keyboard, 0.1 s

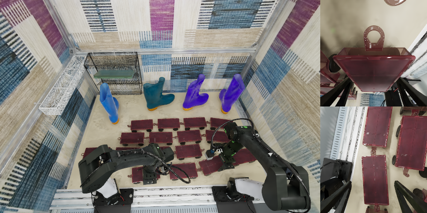R 281 782 257, -42 88 -20, -24 11 97, 92. L -86 835 213, -25 97 -4, 15 0 -99, 92. Camera 879, -1 78 63, 100 2 0

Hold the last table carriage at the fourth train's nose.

L> x24
